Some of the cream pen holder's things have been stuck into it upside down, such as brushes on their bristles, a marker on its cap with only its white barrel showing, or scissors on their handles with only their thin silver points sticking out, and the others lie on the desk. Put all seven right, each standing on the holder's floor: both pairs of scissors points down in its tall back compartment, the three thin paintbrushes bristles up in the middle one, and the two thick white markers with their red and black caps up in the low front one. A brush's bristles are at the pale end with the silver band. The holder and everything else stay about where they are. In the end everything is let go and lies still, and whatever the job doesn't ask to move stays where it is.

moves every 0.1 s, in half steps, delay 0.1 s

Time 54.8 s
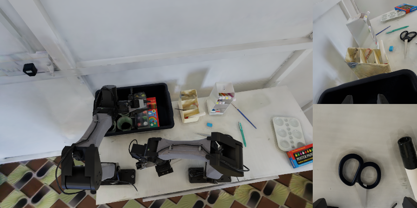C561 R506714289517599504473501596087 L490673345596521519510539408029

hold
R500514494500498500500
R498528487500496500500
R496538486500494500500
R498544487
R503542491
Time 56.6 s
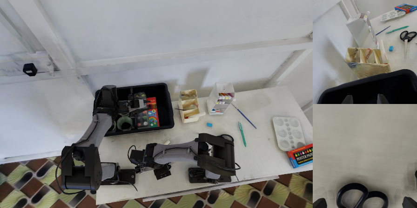C561 R504723287516599505471500596087 L490673345596521519510539408029

R509510497
R504506499
hold
hold
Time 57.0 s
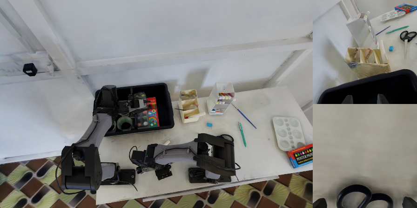C561 R505725287517598505471500596087 L490673345596521519510539408029

R500502500
R500506500
R501506498
R503504499
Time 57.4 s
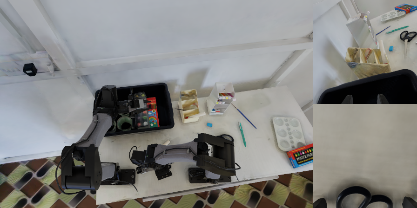C561 R505725287516599505471500596087 L490673345596521519510539408029

R503504499
R503504499
R503504499
R503504499
R503504499
R503504499
R503504499
R502502501
R501502498498498499460
R503504499498498499460
R503502499498498499460
R503502499498498499460
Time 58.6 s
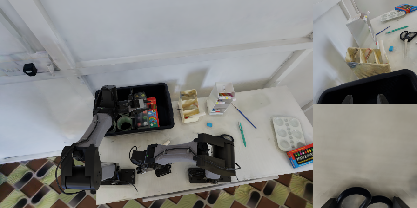C561 R505725287516598506470499596063 L490673345596521519510539408029

R503502499498500499460
R503502499498500499460
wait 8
R501492498
R501482498
R501448511501502504490
R499414521503508509490
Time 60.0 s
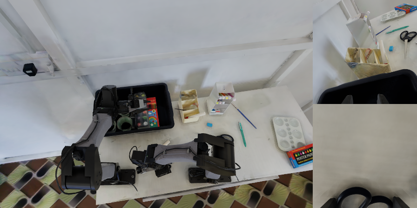C561 R505725287516598506470499596063 L490673345596521519510539408029

R498390544508516522490
R495380566512526534490
R506392576518532535490
R514404578520532534490
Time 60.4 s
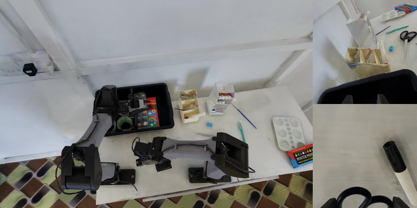C561 R504713293505600507480494598063 L490673345596521519510539408029

R516410579523532533490
R519412582522534535490
R521414581524534535490
R523414582526534536490
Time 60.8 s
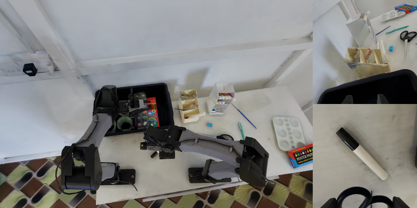C561 R507702305491598517500483599063 L490673345596521519510539408029

R523412584528534537490
R524410584530534537490
R519408589531534540490
R514402591535534541490
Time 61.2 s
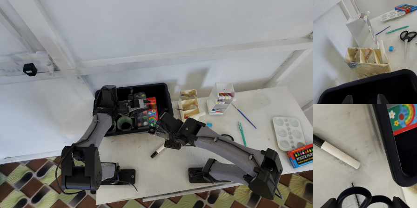C561 R514693316482594528523476594063 L490673345596521519510539408029

R510402594536534544490
R507400597538534544490
R505398599539534547490
R505396599541534548490
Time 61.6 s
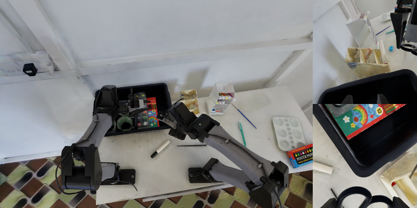C561 R520686328478588542544470585063 L490673345596521519510539408029

R503396598540534549490
R505396597542536550490
R508400596542536550490
R510400594544536551490
